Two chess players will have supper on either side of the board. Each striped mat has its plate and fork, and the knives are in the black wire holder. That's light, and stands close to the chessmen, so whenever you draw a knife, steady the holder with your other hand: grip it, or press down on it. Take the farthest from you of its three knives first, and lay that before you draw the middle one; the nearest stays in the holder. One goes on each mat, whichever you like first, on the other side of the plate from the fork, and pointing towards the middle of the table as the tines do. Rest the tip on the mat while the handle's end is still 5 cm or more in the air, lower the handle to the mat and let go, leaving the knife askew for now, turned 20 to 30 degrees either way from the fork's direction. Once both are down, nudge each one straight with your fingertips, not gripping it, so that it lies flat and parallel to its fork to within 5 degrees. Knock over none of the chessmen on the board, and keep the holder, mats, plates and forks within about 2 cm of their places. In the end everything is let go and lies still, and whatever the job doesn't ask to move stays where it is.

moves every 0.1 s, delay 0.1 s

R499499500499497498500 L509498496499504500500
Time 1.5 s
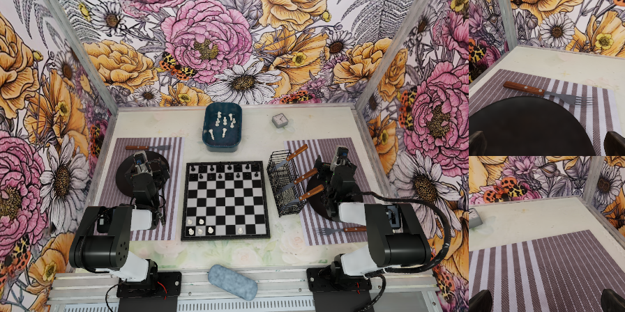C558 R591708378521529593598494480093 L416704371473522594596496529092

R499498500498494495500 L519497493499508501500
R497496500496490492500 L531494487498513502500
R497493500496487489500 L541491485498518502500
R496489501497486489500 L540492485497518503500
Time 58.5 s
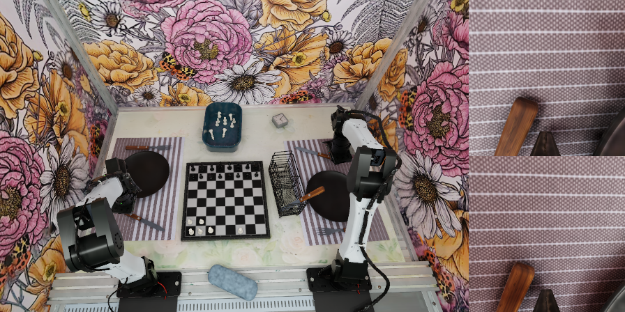C558 R604732381523597491510489401000 L395731335475596509499491600000

L498498505
L499498504501498498505
L499498504
L499498504
L499498504
L499498503
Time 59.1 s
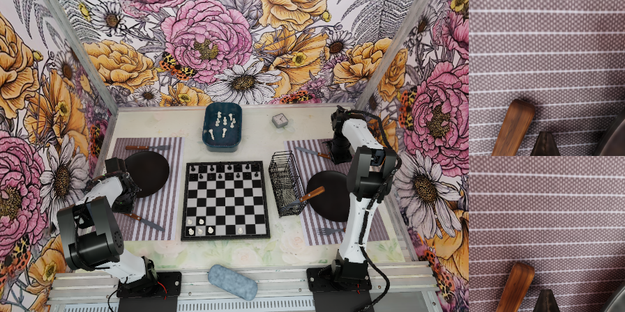C558 R604732380523597491510489401000 L395731336476597509498490599000

L500498501
hold
hold
hold
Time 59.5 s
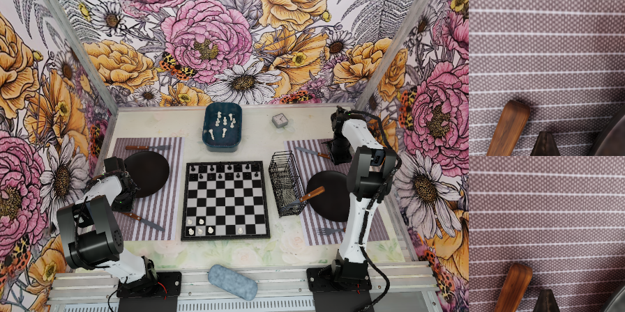C558 R604733380523597491510488401000 L395731337477597510497489599000

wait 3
R501501504501500500500 L499500497498500500500
R502503507503500500500 L498501494
R504503513505499500500 L496501490496500500500
R507503517507499501500 L494502486494500500500
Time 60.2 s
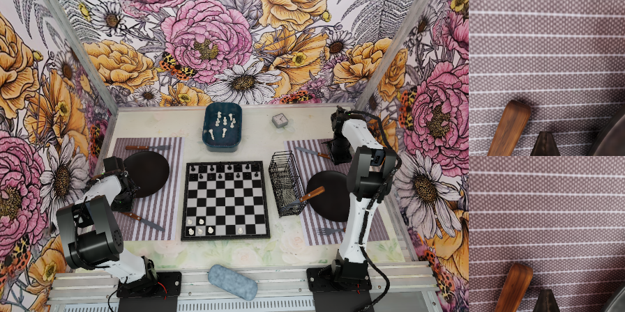C558 R604733381523597492510490401000 L394730336477597509496490599000

R508503520508500501500 L494502483492501500500
R509503522509500501500 L493501483491502500500
R508502524510500500500 L493501483491502501500
R506500525510500500500 L493502483491502501500
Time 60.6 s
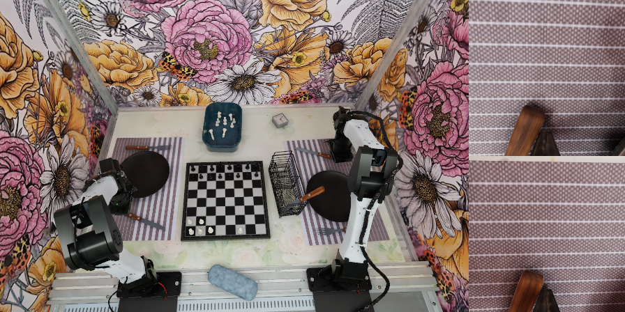C558 R605733384522598496510494401000 L393730332478598503494496600000

R507500525510500500500 L495503484492502501500
R506500525510500500500 L495502485492502501500
R505500522509500500500 L495502486492503502500
R504499521508500500500 L495502486492503502500
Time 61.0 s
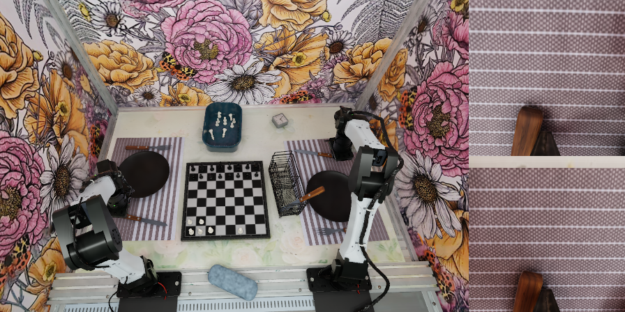C558 R606734387521598501510499401000 L392730329479598499494500600000

R504500518507500500500 L496502486492502502500
R504500515506500500500 L496502486492502502500
R504500514505500500500 L496502488493502502500
R503500512505500500500 L497502490495502502500
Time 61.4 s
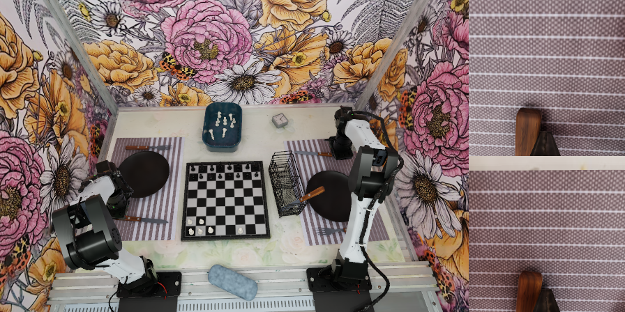C558 R606734389521598504510502401000 L391730327479598495495504600000

R503500511504500500500 L497501492496502501500
R503500511504500500500 L497501493496502501500
R503500511504500500500 L498501493496502501500
R502500508 L498501494496502501500
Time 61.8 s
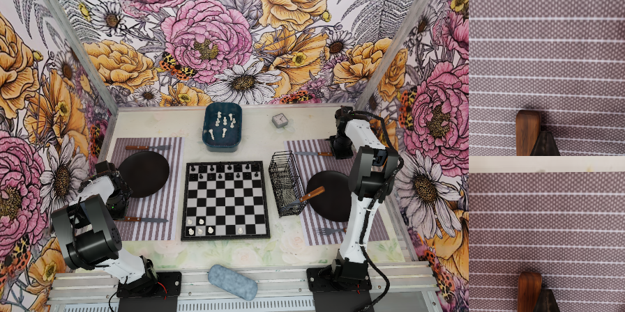C558 R607734390521598506510504401000 L391730326479597494495505600000

R501500504 L498501495497501501500
L499501497
L499501498
hold
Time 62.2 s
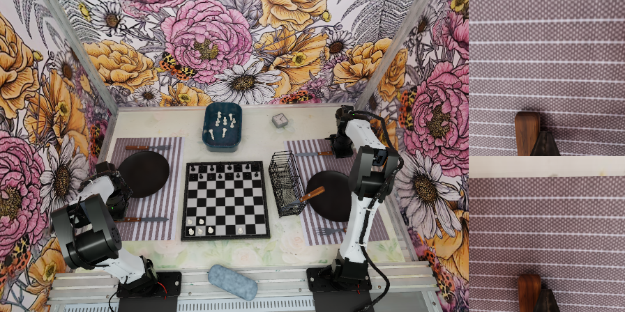C558 R607734392521597508510505401000 L391731325478597492496508600000

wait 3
R500499496 L500500503
R500499493 L500499506
R500494488498500500500 L500494511501500500500
R501488483497500500500 L501489515503500500500
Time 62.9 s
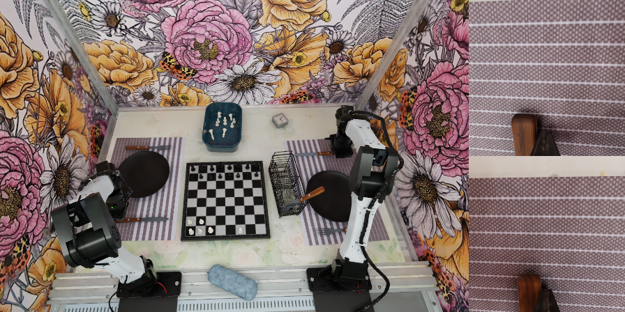C558 R607734392521597508510506401000 L390730327478597492496508600000

R501474478493500500508 L502477515506500500514
R501459475490500500508 L503467512508500500507
R501443470492500499540 L505455504507500500537
R501433468495500499537 L506444498507500499532
